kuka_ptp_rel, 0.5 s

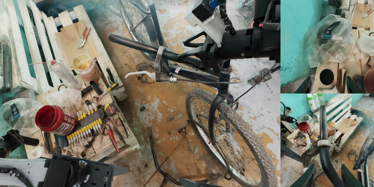R joints 10 89 74 -43 -51 -48, 334 -35 481, 19 83 -52, 97 -25 -4, 46. L joints 92 122 33 37 29 34, 66 596 178, 46 56 -69, 76 -65 -3, 60. Camera 58 2 827, 38 14 -91, 18 -98 -8

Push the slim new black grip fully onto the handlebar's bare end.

R: PTP_REL {A1 0.41, A2 1.06, A3 0.50, A4 0.23, A5 -0.92, A6 -1.13}
R: GRIP(46.2)
L: PTP_REL {A1 0.43, A2 3.08, A3 0.69, A4 1.04, A5 0.45, A6 0.25}
L: GRIP(59.3)
